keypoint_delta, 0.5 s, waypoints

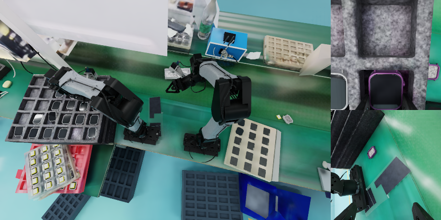R 29 635 358, -79 60 -10, 44 67 60, 72. L -347 614 307, 1 95 30, 100 0 -2, 41. Camera 765, 0 94 35, 100 0 0

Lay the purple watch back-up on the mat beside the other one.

R507501518488476519489491477 L500454502501498501510500501
